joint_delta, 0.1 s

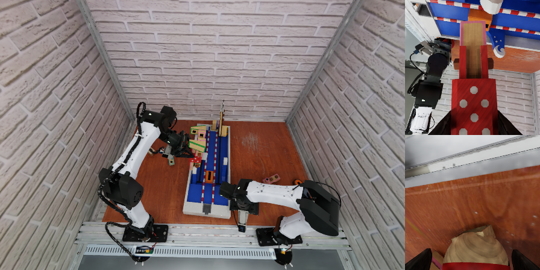R joints 56 87 45 -60 10 -106, 113 -163 34, 4 -25 -97, 21 95 -24, 84. L joints -17 98 104 -88 46 -113, 276 97 283, -11 -72 -68, 99 -2 -14, 46. Camera -118 50 890, 63 1 -78, 2 -100 1

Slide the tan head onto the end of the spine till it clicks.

R499504500511499497499 L500500500500500500454
